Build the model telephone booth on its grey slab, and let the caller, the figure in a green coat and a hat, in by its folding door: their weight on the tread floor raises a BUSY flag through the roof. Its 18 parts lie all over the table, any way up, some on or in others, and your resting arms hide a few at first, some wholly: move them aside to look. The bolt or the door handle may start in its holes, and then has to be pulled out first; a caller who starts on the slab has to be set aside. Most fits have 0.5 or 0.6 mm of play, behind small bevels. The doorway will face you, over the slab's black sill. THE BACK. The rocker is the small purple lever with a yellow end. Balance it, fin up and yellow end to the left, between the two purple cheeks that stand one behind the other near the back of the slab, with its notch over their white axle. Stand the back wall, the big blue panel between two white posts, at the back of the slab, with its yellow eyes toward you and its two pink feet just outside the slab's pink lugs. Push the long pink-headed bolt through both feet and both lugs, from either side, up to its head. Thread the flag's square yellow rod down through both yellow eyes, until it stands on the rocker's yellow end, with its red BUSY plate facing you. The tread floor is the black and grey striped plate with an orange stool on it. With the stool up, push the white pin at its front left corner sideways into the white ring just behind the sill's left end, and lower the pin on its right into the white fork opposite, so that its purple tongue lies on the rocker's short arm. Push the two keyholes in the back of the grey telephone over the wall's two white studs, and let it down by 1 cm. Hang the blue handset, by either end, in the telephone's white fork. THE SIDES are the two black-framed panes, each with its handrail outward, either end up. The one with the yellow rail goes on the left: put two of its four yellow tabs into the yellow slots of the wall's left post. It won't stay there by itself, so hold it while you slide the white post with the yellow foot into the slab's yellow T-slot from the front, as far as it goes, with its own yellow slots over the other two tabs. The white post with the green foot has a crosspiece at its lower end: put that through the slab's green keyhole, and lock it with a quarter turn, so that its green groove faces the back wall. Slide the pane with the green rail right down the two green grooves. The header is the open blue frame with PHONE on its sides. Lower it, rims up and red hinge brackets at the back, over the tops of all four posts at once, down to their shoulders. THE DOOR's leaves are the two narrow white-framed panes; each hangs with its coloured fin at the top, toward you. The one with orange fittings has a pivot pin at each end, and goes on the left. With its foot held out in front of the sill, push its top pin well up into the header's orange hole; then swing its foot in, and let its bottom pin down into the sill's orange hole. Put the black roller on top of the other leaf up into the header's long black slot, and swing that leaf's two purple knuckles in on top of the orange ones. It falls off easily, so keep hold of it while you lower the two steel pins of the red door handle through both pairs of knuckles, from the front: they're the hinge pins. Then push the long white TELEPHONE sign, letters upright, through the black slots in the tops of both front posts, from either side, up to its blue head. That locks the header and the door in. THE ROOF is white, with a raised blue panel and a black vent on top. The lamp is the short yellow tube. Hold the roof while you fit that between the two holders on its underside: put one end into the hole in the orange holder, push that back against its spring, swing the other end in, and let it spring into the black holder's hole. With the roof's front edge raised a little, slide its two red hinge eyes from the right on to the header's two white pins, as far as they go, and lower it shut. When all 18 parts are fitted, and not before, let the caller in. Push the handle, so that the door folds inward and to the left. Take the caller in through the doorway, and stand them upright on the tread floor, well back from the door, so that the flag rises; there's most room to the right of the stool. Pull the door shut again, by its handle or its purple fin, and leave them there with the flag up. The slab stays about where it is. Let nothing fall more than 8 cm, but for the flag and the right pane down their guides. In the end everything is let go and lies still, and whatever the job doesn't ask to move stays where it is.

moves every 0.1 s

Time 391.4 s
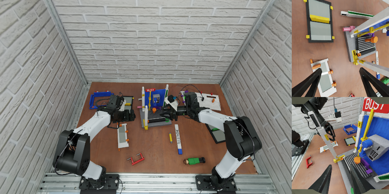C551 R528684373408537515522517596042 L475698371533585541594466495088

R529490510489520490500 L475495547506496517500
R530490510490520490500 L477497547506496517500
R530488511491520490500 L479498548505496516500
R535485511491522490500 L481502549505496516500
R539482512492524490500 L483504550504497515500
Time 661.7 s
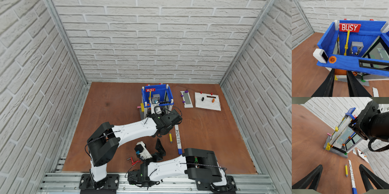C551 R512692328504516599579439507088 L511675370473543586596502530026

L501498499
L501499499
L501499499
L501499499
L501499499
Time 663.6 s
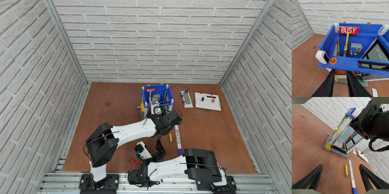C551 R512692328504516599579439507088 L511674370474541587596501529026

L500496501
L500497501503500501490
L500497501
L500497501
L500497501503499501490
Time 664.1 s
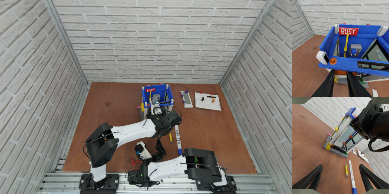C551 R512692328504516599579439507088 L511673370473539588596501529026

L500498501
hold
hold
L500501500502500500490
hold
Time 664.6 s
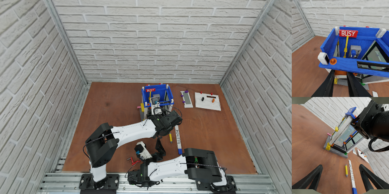C551 R512692328504516599579439507088 L511672370473536589596500529026

L500501501
L500499501502500500490
hold
hold
L500499501502500500490
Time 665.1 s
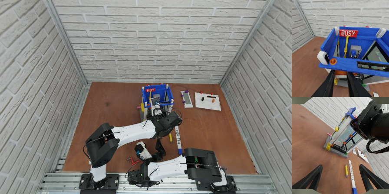C551 R512692328504516599579439507088 L511673370472534590596501529026

hold
hold
L500500500
hold
hold
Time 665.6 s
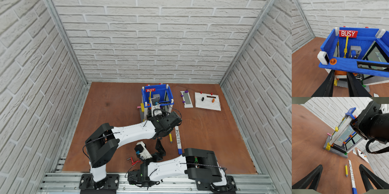C551 R512692328504516599579439507088 L511673371472533590596500529026

L500501500
hold
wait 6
L500502500
L500502500
L500503500
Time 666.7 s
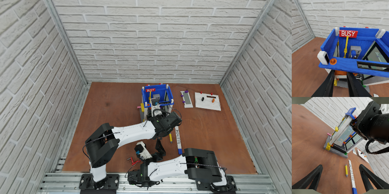C551 R512692328504516599579439507088 L511673371473533590596500529026

L500502500
L500502500
L500503500
L500503500
L500503500
L500503500
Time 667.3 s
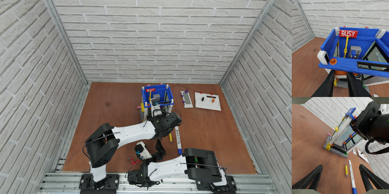C551 R512692328504516599579439507088 L511673371473533590596499529026

L500504500
L500504500
L500504500
L500504500
L500504500
L500505500499501502490
L500506500
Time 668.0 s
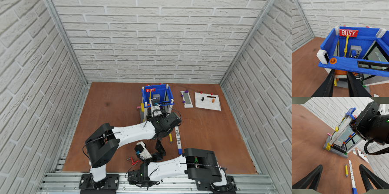C551 R512692328504516599579439507088 L511674371473532591596500529026

L500506500
L501505500
L500505500
L500505501
L500505501
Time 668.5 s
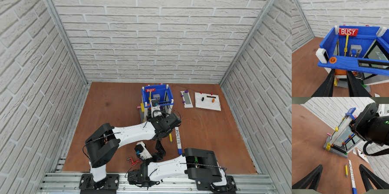C551 R512692328504516599579439507088 L511674370473532591596500529026

L500505501
L500505501
L500505501
L500500500
hold
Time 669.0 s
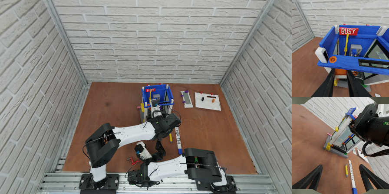C551 R512692328504516599579439507088 L511675370473532591596501528026

hold
hold
L500499500500500500534
L500499500500500500534
L500499500500500500523
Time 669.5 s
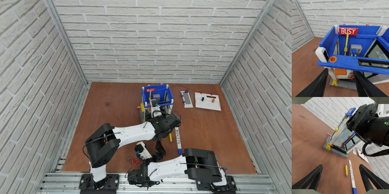C551 R512692328504516599579439507088 L511675370473532591596501528058

hold
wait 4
L502497495
L503495490
L505493486
L505492484
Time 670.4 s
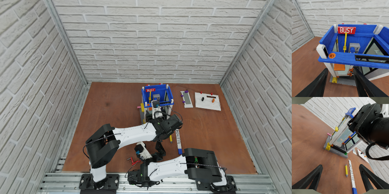C551 R512692328504516599579439507088 L513674368474533591596501527058

L502492485
L499493486
L498494488502498501500
L497494493502498501500
L498494494502498501500
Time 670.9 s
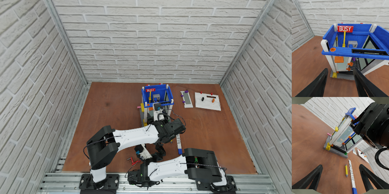C551 R512692328504516599579439507088 L514673363475534590596501527058

L498493494502498500500
L500493492502498500500
L500494491502498501500
L499495494503498501500
L497498497502498502500
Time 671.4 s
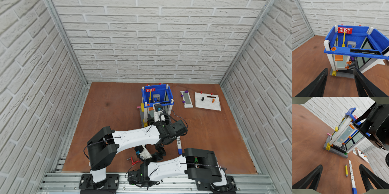C551 R512692328504516599579439507088 L515671360475535590596498527058

L496500499502498503500
L497500500502498503500
L498500500502499502500
L499500501502499502500
hold
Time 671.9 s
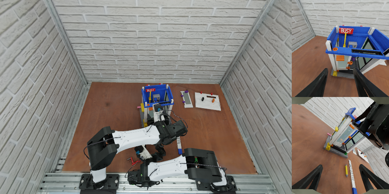C551 R512692328504516599579439507088 L514670360474534591596499528058

hold
hold
hold
hold
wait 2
L489500490493499504500
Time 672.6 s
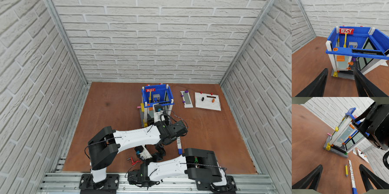C551 R512692328504516599579439507088 L514671360473533591596501529058

L477499480485498507500
L478499481485499507500
L470496480481498506500
L462492479478498505500
L463487480480497503500
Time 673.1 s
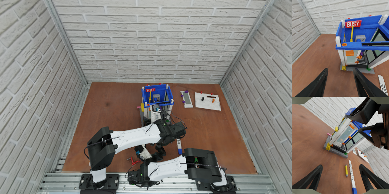C551 R512692328504516599579439507088 L507670355468544584595515529058

L458481482479497500500
L453482485478496500500
L451484486477497500500
L450485486477498499500
L451486485476500498500
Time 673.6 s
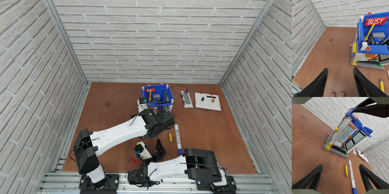C551 R512692328504516599579439507088 L491662352463560571593520531058

L451487484476501498500
L465491486481502498500
R505493507497503496460 L467493483481505496500
R510487513493505492460 L465494482480506494500
R513481518490507489478 L458492482479506491500
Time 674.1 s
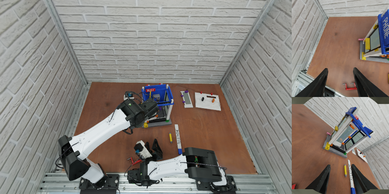C551 R513691329505517598577437507049 L478659350464573558593523528058

R518472523489509491500 L461491482482510489500
R521466525489509494500 L470493483485515487500
R523464525488509495500 L478495484487518486500
R517474516491506495500 L489500487489516489500
R517476515491505496500 L488501496494517489500
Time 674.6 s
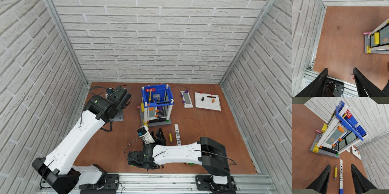C551 R519679339519528594574433505048 L460653346478585547597515518058

R519477515490505496500 L482501504499518488500
R523471519489507498500 L472497508503518485500
R519473516491506500500 L484493507506517487500
R521473515491505500500 L490492506508516490500
R524475514489505499500 L490494506509514493500
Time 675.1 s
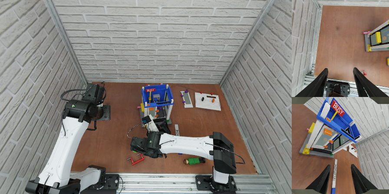C551 R526670346526536589574433505048 L447653348490587548599505510058

R527472517488505500500 L479495505510509494500
R531468520488506502500 L477494501510503495500
R532469519487506503500 L482494499509500496500
R529472518487505503500 L485496498507498496500
R528475519487505505500 L493497500506500496500
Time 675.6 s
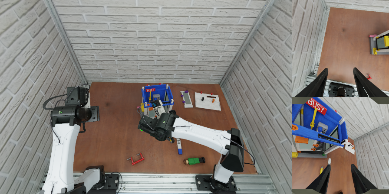C551 R537659356534548581577437505048 L434653346488585551598504517058

R528477520487505506500 L500497502506502496500
R522482515489503506500 L507496503506504497500
R517485516489503507500 L507495503506504497500
R514489518489502508500 L507495503506504497500
R514491524488503509500 L507495503506504497500
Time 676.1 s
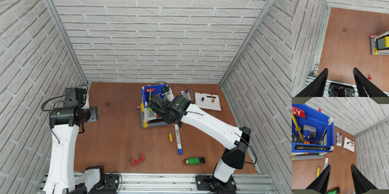C551 R546651364535560572583445505048 L434654346489584553599502517058

R515497529487503509500 L506496503505503497500
R512504532486501509500 L504497503503502498500
R509509534485500509500 L502499503
R507511537487499510500
R507512539489499511500
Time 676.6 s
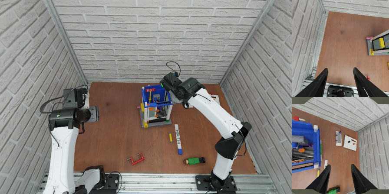C551 R555649379533573561590456505048 L436652347492582556599500514059

R503512529491498509500
R500512531495498510500
R498512535498498511500
R497515541500499512500
R498517547501499513500
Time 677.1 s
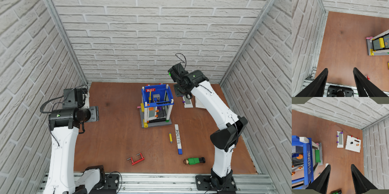C551 R560653390527579555593465504048 L436652347492582556599499514059

R496521547502498513500
R493521546503497513500
R492522547505496513500
R492524548505495513500
R492520538504495510500
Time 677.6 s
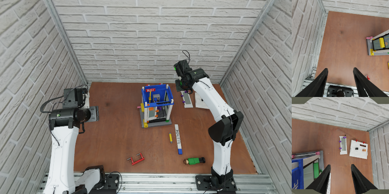C551 R562661405518581556597476503048 L436653347492583556599499514059

R494522539505495510500
R495524540505494510500
R496525542506495510500
R501528545506495510500
R503530544506495510500
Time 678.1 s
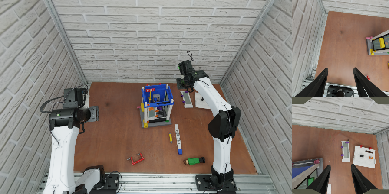C551 R565670416510580559599484505048 L436653347492583556599499514059

R504530545507494511500
R500521536506494509500
R502521535507494508500
R504522534508494508500
R509528537508494509500
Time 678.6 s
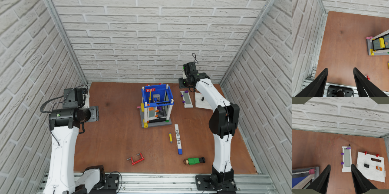C551 R570679426503578562599491507048 L436653347492583556599499514059

R508524532506495507500
R510525531506495507500
R511525529507495506500
R514527529508495507500
R518532528507496506500
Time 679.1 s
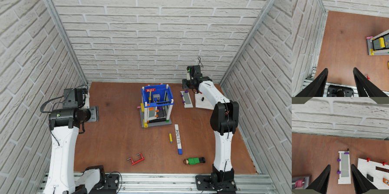C551 R578689434498577564600497507048 L436653347492583556599499514059

R521535526507497506500
R514527521506497505500
R507525518505497504500
R501521516505497503500
R500522514504497503500
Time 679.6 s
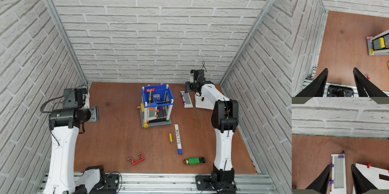C551 R585699438497575566600499506048 L436653347492583556599499514059

R500524511503497502500
R500519510503498502500
R500517509502498502500
R499514509502498502500
R499515508502498502500
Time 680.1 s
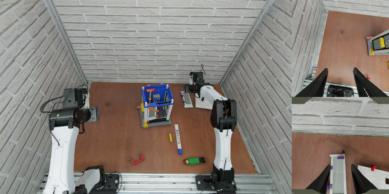C551 R585705439497576565600499506048 L436653347492583556599499514059

R499515508501498502500
R499514509501498502500
R499515508501498502500
R499512509502498502500
R499505510503498502500
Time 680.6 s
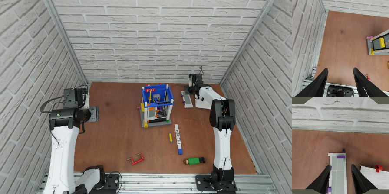C551 R585710439497578562600499506048 L436653347492583556599499514059

R499502510503498502500
R499501510504498502500
R498501510504498502500
R499501509503498502500
R499501508503498502500
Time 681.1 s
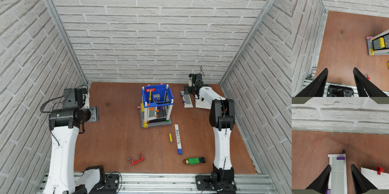C551 R586710440496577563600499507048 L436653347492583556599499514059

R498500506503498502500
R498497504
R498497503
hold
hold
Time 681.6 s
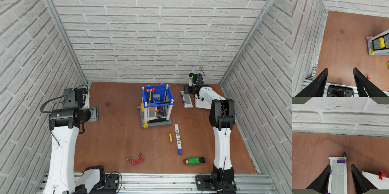C551 R585710442494575565600501508048 L436653347492583556599499514059

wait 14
R500509501499501499500
R501515503
R501518504
R500518506
R500512508
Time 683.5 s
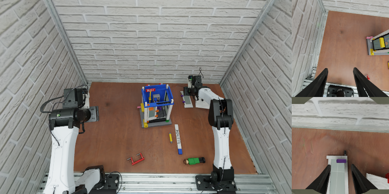C551 R585716441494578562600501508048 L436653347492583556599499514059

R500505510
R500501511503500500500
R500500512503501500500
R500501512503501500500
R501503510
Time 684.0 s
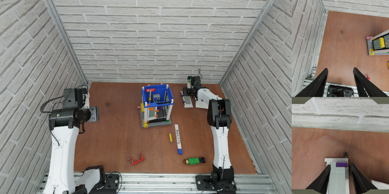C551 R585719443494578563600501508048 L436653347492583556599499514059

R501503508
R501500507
R501496507503500500500
R501494508503500500500
R501494507503501500500
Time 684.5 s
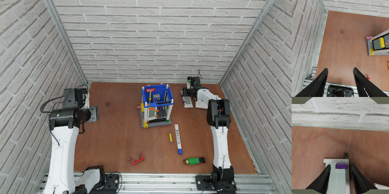C551 R585720443494578563600501508048 L436653347492583556599499514059

R501496506
R501499503502500500464
R501501501501500499464
R501501501500500499481
R501501500500500500488
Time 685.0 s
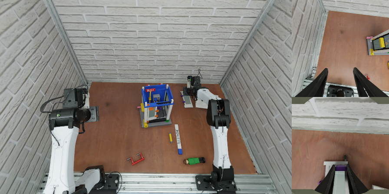C551 R585719445494576564600501508025 L436653347492583556599499514059

R501501500500500500488
R500501500500500500488
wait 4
R501494496498500500490
R501486492496500499490
R501474493497500500490
R501462495499500500490
R500458494502500500490
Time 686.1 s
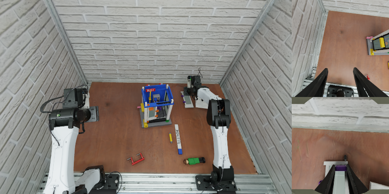C551 R585719443495579562600501508025 L436653347492583556599499514059

R500455493504500500490
R500454490505500500490
R500454487505501500490
R500456487505501500490
R499458488505501501490
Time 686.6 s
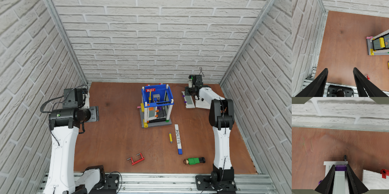C551 R586714439495579561600500507025 L436653347492583556599499514059

R499460489505501501490
R499461488505500501490
R499461487505501501490
R499461487506501501490
R499461487506501501490
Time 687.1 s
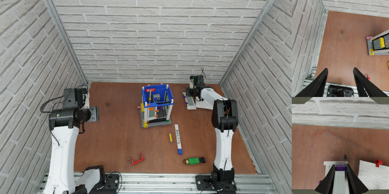C551 R587711434496579561600500507025 L436653347492583556599499514059

R499462487506501501490
R500463487506501501490
R499463487506501501490
R499464487506501502490
R500465487506501502490
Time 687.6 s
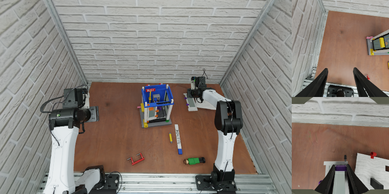C551 R587707429496579562600500507025 L436653347492583556599499514059

R500466486505501502490
R500466486505501502490
R500466483506502502490
R500466479506502502490
R501467478506502502490
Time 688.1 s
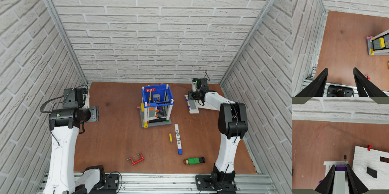C551 R588705422496578562600500507025 L436653347492583556599499514059

R501467479506502502490
R501469482506502502490
R501472483505502502490
R501473483505502502490
R501474481505502502490
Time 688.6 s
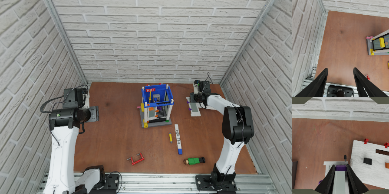C551 R588702415496578563600500507025 L436653347492583556599499514059

R502475476505502502490
R502475473505503502490
R502476475505503502490
R502477479505503502490
R501479483505502502490
